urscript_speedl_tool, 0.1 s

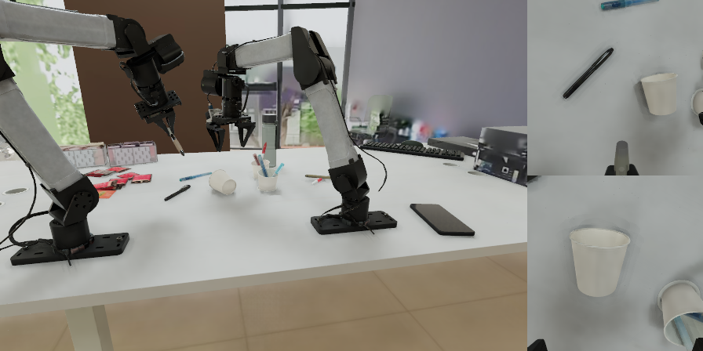R -99 178 861, -6 100 5, 70 0 71, 93. L -250 118 758, 10 87 48, 86 -32 39, 8. Camera 329, 0 31 95, 100 0 0

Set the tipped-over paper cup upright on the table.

speedl(in_tool([0.015, -0.060, 0.038, 0.03, 0.02, 0.18]), a=5) # right
rq_move(2) # right
speedl(in_tool([-0.008, -0.005, 0.000, 0.00, 0.00, 0.00]), a=5) # left
rq_move(255) # left
